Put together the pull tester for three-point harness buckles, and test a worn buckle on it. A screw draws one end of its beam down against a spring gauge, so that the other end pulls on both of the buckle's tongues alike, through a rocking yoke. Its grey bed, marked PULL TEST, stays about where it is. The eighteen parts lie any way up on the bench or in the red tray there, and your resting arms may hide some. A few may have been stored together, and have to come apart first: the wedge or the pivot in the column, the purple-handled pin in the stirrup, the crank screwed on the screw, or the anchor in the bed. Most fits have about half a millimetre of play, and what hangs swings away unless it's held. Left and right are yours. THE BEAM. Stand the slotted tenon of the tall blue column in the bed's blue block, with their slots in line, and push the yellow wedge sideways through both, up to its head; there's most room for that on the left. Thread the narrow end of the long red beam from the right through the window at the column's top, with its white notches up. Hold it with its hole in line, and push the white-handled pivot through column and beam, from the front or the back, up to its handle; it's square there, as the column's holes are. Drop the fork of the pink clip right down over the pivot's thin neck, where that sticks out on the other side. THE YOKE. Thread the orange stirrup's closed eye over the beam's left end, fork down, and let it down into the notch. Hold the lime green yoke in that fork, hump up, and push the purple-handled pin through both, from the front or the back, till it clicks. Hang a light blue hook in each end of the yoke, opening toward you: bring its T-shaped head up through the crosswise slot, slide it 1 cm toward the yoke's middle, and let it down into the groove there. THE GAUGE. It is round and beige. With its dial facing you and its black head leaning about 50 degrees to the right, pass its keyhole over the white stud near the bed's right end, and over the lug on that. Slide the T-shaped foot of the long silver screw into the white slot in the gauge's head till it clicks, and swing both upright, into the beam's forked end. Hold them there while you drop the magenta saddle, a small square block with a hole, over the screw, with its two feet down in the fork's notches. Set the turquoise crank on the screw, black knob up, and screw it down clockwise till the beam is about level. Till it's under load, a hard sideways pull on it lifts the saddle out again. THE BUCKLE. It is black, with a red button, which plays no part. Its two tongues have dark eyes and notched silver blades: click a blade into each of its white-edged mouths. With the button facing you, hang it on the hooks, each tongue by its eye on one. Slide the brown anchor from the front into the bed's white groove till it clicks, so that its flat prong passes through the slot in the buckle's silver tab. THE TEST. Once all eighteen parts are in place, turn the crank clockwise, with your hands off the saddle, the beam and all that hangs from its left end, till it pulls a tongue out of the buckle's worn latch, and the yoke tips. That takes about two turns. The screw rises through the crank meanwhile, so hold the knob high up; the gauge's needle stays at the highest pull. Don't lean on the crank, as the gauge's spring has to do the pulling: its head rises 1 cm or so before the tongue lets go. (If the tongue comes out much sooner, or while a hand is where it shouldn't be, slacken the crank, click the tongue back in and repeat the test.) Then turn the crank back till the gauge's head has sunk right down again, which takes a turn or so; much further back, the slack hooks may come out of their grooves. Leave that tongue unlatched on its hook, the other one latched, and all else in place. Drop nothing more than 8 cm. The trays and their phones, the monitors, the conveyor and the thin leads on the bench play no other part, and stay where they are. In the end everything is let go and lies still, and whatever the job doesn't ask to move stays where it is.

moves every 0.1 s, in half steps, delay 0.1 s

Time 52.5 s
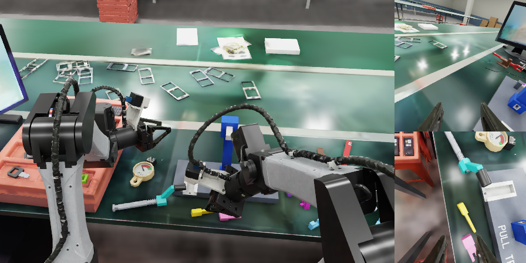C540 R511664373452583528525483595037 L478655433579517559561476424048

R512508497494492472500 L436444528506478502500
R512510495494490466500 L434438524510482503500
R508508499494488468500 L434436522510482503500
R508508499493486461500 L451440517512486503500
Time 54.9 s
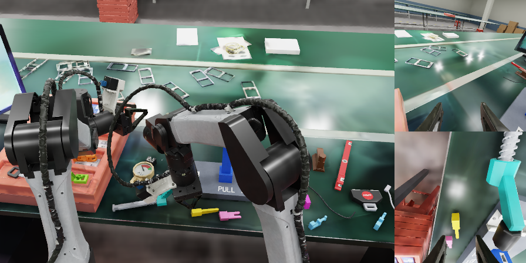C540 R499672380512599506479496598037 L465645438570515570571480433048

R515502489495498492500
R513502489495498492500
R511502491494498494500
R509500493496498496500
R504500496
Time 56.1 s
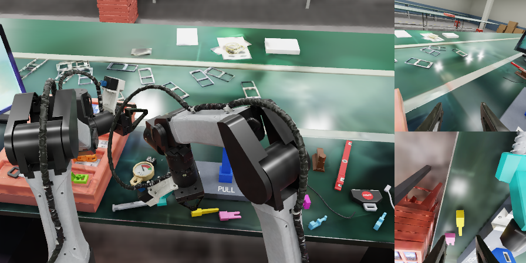C540 R501673379515599505477498597037 L465645438570515570571480433048

R508540507502500502500
R512536499500500500500
R514532495498502498500
R512530501
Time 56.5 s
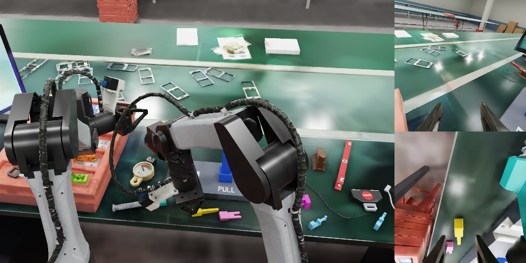C540 R501678378515599505476499597037 L465645438570515570571480433048

R507528509502502502500
R505530510
R507524509
R510524505
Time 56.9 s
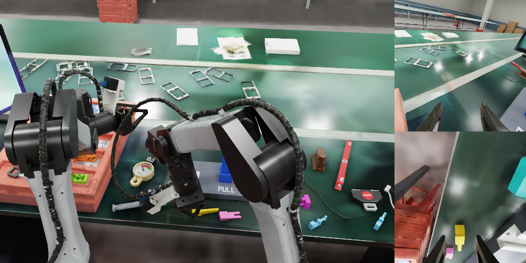C540 R501680379515599505476498597037 L465645438570515570571480433048

R512524501500504500500
R516524497
R512518501
R512516501
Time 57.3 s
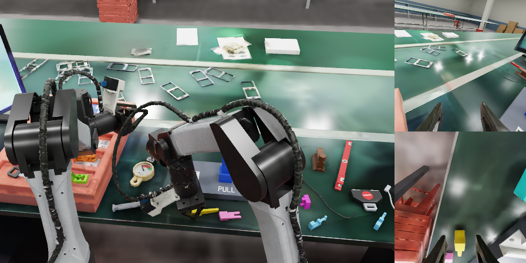C540 R502682379515599505476499597037 L465645438570515570571480433048

R510512503
R510512503
R512512501
R512512501
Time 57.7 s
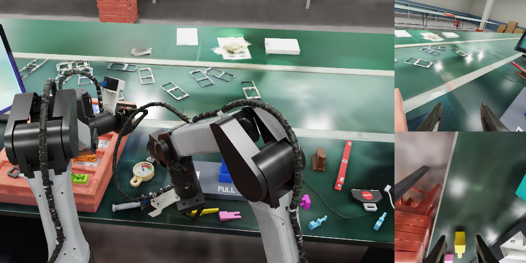C540 R502683379515599506476498597037 L465645438570515570571480433048

R510510501
R504504502
hold
hold
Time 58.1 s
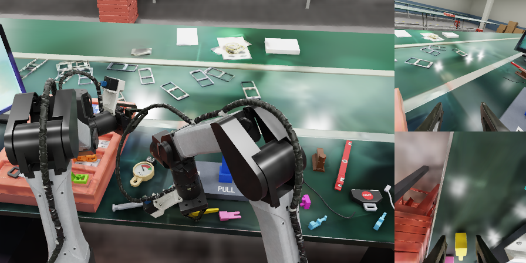C540 R503684379515599505477498597037 L465645438570515570571480433048

hold
hold
R500502498498500498464
R500500498498500498464
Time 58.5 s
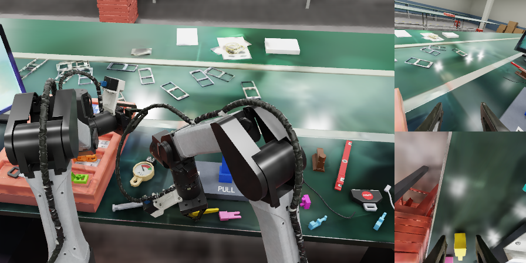C540 R503684379515599505477498597014 L465645438570515570571480433048

R500500498498500500484
R500500498498500500490
R500500498498500500490
R500500498498500500490
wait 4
R500492500 L470500502500492500500
R500486498 L438500504500486500500
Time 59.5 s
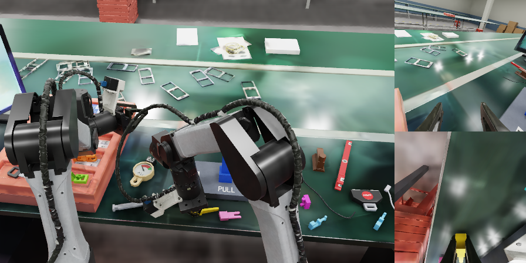C540 R503684379516599505477499597011 L465645438570515570571480433048

R500484500 L431500505500484500500
R500468496500500500490 L420502503500482500500
R501452492498500498490 L420500501500482500500
R501450492 L430500499500484500500
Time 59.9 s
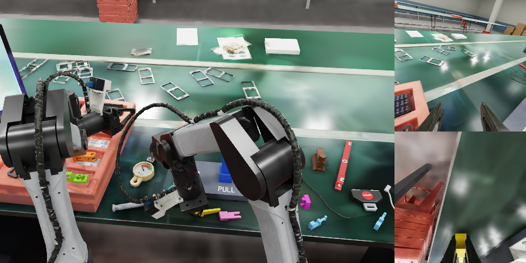C540 R504682377519598501477503597011 L451645439562515577578480441048

R492444501504500502490 L424502497500482500500
R487442509508500507490 L420500495500482500500
R483442515511500509490 L430500495500484500500
R496440496500504504490 L428500493500482500500
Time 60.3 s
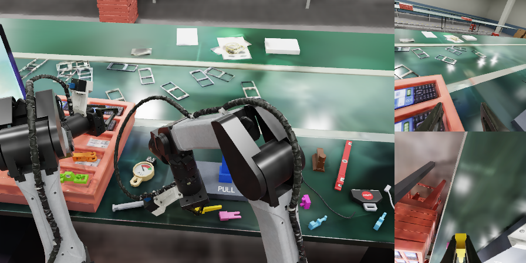C540 R504678378519598500477504597011 L439645439554515583584480449048

R510440471486508497490 L426500491500482502500
R517428461479514491490 L446500492500488502500
R519420457475520486490 L466500496500492500500
R505422490487522491490 L490500497
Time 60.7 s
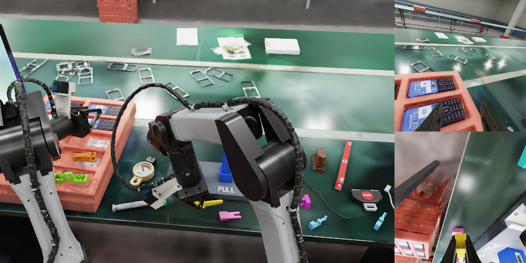C540 R505668376523597493483511598011 L431645438548515586587480455048

R495432516496524494490
R488444533504522496490
R483456549510520499490
R480466561514518499490
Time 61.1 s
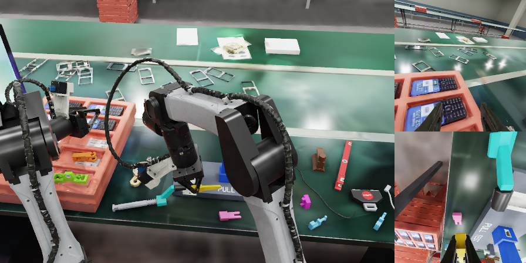C540 R502660382523597493492509599011 L431645438548515586587480455048

R479474571518518499490
R479488577518518499490
R481500579518518501490
R483508577516516501490
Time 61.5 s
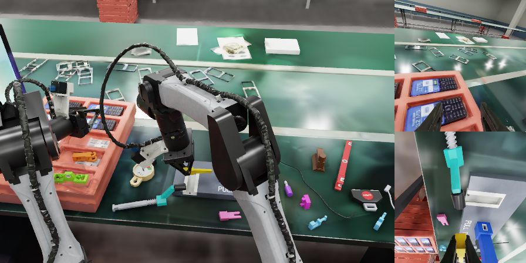C540 R496660396521598500501500600011 L431645438548515586587480455048

R489528567510514499490
R494544562504514498490
R499542544500510498490
R506544532498508498490
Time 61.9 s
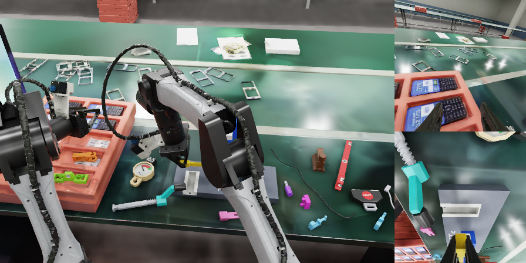C540 R495667405521598500507499600011 L431645438548515586587480455048

R508538523498506498490
R505530520500506498490
R504526522
R507522520506500502490
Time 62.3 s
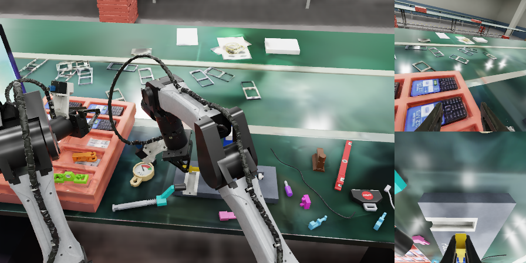C540 R497675407524597495510503599011 L431645438548515586587480455048

R505510516508500505490
R509506515510500505490
R507492517512498505490
R505486516512498507490
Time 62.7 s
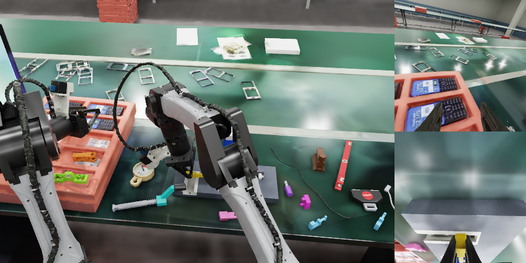C540 R499678406524597494511503599012 L431645438548515586587480455048

R509486515510498505490
R513486511508500503490
R516486507506500502490
R514488505506500502490
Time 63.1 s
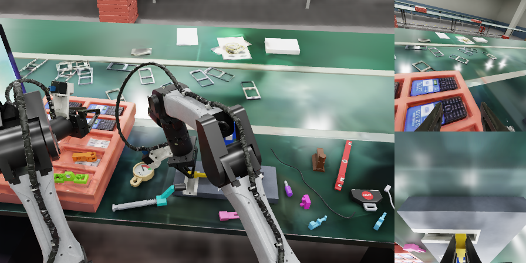C540 R500679407524597494511503599012 L431645438548515586587480455048

R510486507506498502490
R505486508506498502490
R503486508506498502490
R503486508508498503490
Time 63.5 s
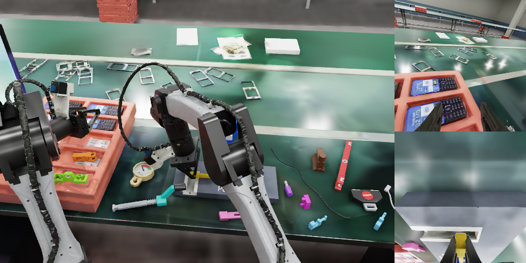C540 R501679406524597494511503599012 L431645438548515586587480455048

R503486508508498503490
R501486508506498502490
R499486510506498502490
R495486508
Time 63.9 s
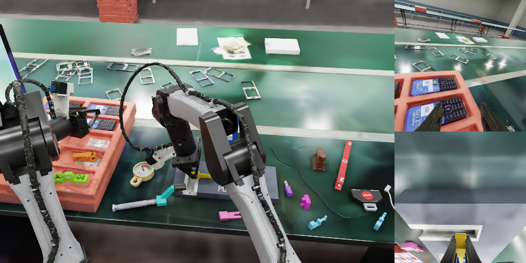C540 R502679406524597495511503599011 L431645438548515586587480455048

R495488508
R496488504
R496490502
R498496498
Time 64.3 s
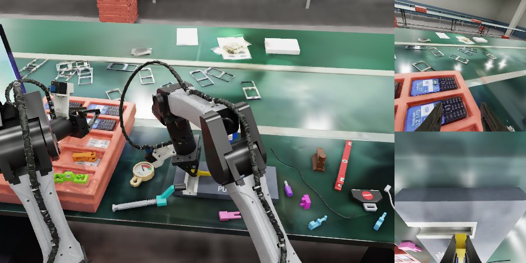C540 R502677408523597497510500599012 L431645438548515586587480455048

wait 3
R502502498
R504502498
R506500498
R508498501
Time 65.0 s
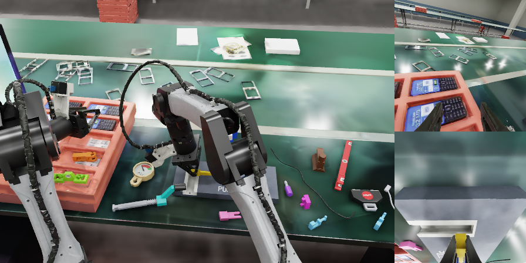C540 R502677407523597497510501599011 L431645438548515586587480455048

R506498502
R504498504
R504500504
R504500502
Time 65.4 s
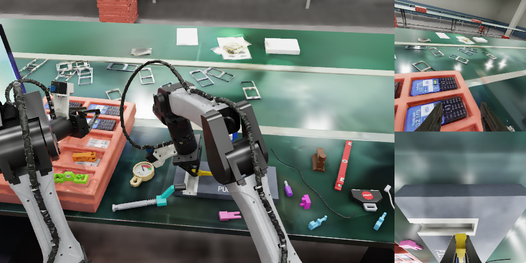C540 R503677407523597497510501600011 L431645438548515586587480455048

R504500502
R506500502
R504500502
R504500500
hold
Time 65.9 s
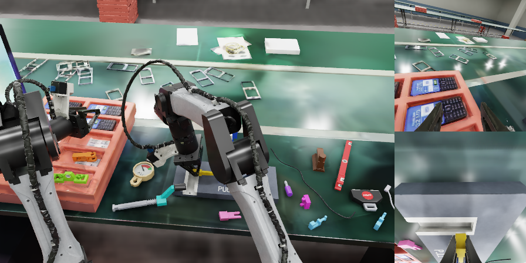C540 R503677407523597497510501599011 L431645438548515586587480455048

hold
R502500500
hold
R504500500
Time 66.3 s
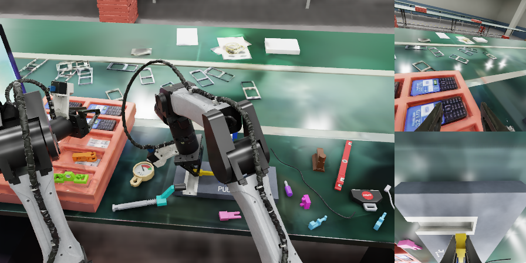C540 R504677407523597497510501599011 L431645438548515586587480455048

R506500500
R506500498
R506500498
hold
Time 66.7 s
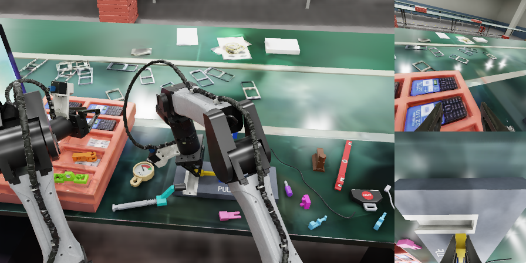C540 R505677407523597497510501599012 L431645438548515586587480455048

hold
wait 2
R508502501
R514502501
R520502501
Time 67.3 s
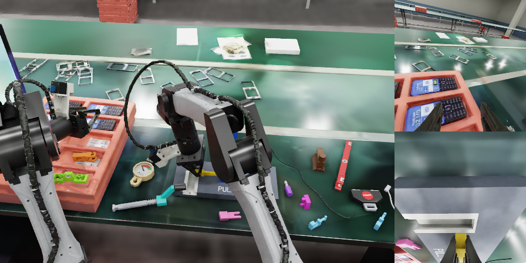C540 R505677407523597497510501600011 L431645438548515586587480455048

R522500499
R520500499
R518500499
R516500499
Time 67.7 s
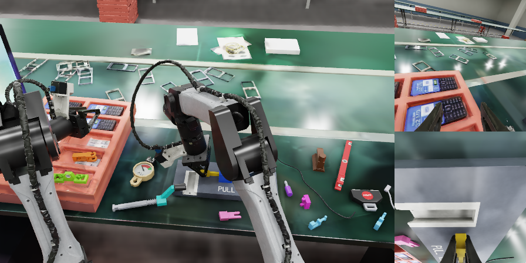C540 R510677407523597497510501599011 L431645438548515586587480455048

R518502499
R518502499
R518502499
R520500499
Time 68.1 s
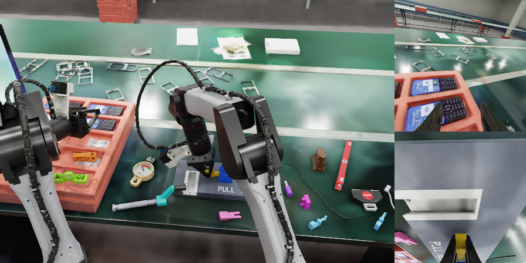C540 R512677406523597497510500599012 L431645438548515586587480455048

R520500497
R522500496498502496490
R522500496496502494490
R520500493497502492490
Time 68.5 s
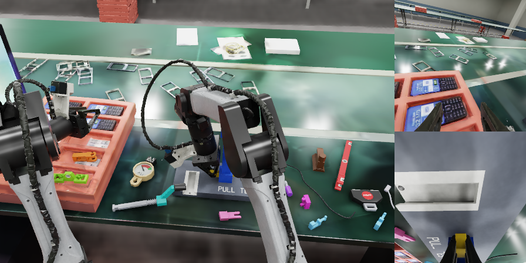C540 R515677406523597497511501599012 L431645438548515586587480455048

R520500493497502492490
R527500492495502490490
R533498490495502486490
R537498488493502483490
R541498487493502483490
R541498487493502483490
R541498487493502483490
R541498487493502483490
R541498487493502483490
R541498487493502483490
R541498487493502483490
R541498487493502483490
R539498487493502483490
R531498490495502486490
R525498492495502490490
R519500493497502492490
R512500495496500494490
R506500496498500496490
R502500498500500498490
R498500500500500500490
R498500500500500500517
R498500500500500500517
R498500500500500500514
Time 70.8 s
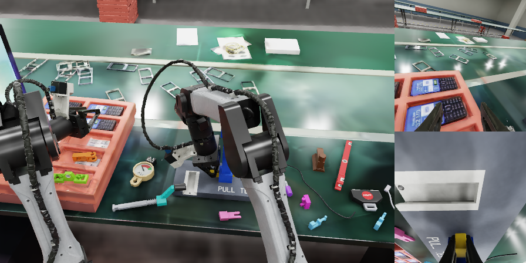C540 R516677406523597498510500599027 L431645438548515586587480455048

R492500497
R488502495
R488502495
R488502495
R490502495
R492502497
R494502498
R494502498
R494500498
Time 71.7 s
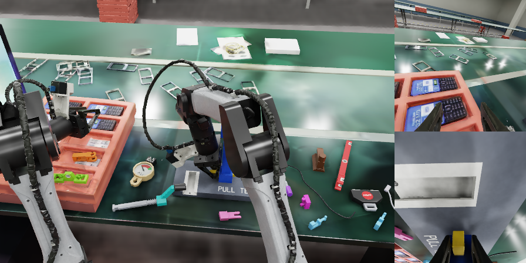C540 R516677407524597498511500599027 L431645438548515586587480455048

R496500498
hold
hold
hold
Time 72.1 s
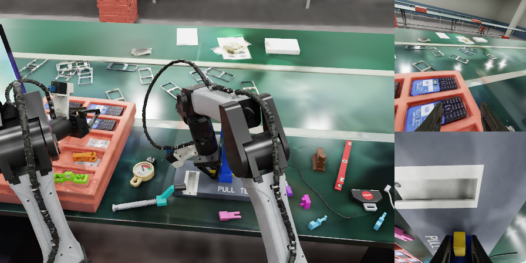C540 R516677406523597497511501599027 L431645438548515586587480455048

R494488500
R490476499
R484454501
R480436505
R472442532518500503513
R468458552530502504513
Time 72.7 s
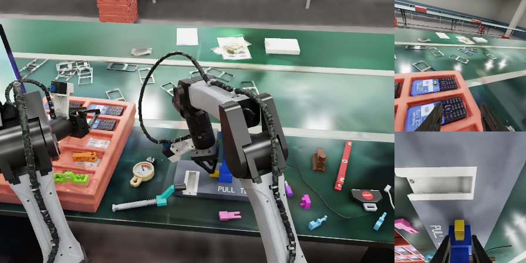C540 R513669408522598500510498599033 L431645438548515586587480455048

R477478549528502504508
R467472566538504507500
R460458581547506509500
R463458576543506509500
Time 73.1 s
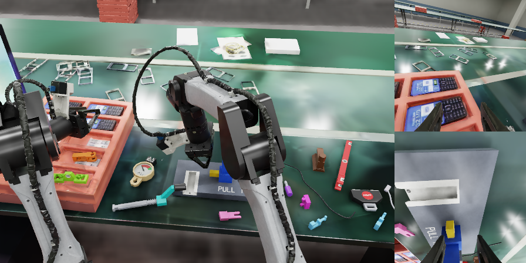C540 R509668412519598509511488599040 L431645438548515586587480455048

R456444581549508513500
R454434587553510516500
R454422593557514522500
R451412595560518526500
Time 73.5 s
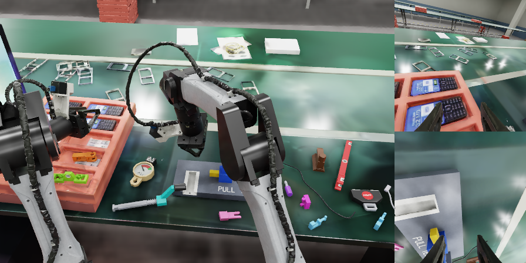C540 R503662420514596526515472595040 L431645438548515586587480455048

R462404592560522530500
R470400590558524532500
R480402585556526534500
R489408579552528536500
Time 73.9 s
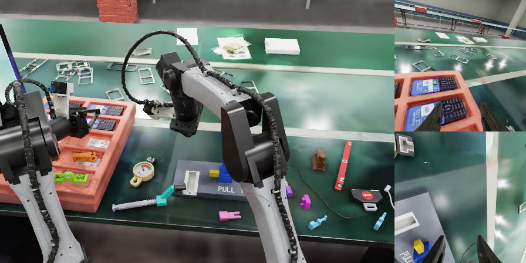C540 R497650430503588548529454584040 L431645438548515586587480455048

R503412574548530537500
R511414573545532541500
R527414570543534543500
R535414569541534545500
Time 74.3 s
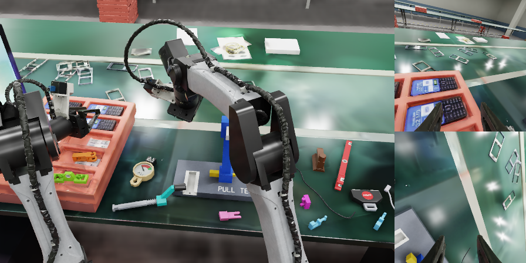C540 R500641436498580560548448571040 L431645438548515586587480455048

R542416561539534547500
R544416557539532549500
R555422552537532551500
R563424550535532550500
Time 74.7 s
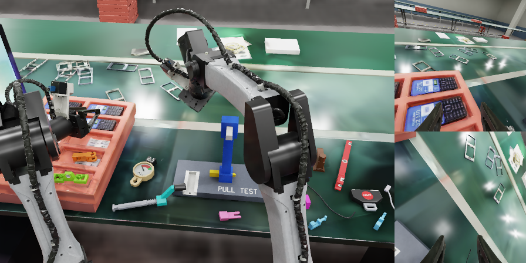C540 R507634439494573568565451558040 L431645438548515586587480455048

R573430545533532550500
R578436539533532550500
R554446534527524540500
R554452530527522538500
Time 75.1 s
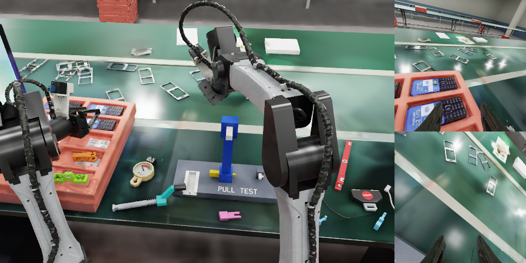C540 R520630441493567574582462543040 L431645438548515586587480455048

R560454528528524536500
R557462522524520532500
R571462523524524532500
R577464519526524532500
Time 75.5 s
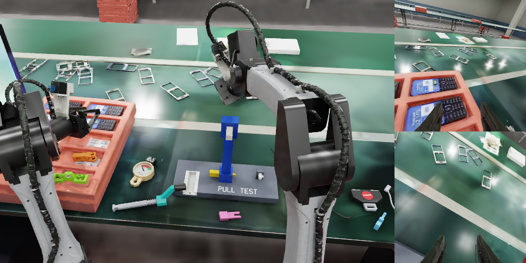C540 R530630440492564577591473531040 L431645438548515586587480455048

R575470515524524530500
R579474511522524528500
R580476509522524528500
R582482506522524526500
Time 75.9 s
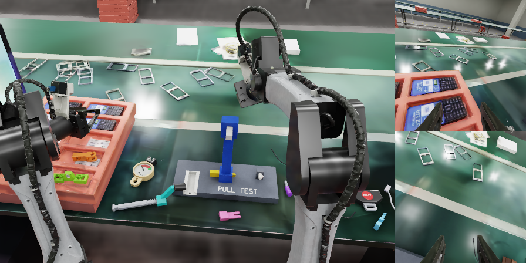C540 R541632438494562578596483520040 L431645438548515586587480455048

R561476510521518519500
R559478510521518517500
R562482506521520515500
R574494497519522517500
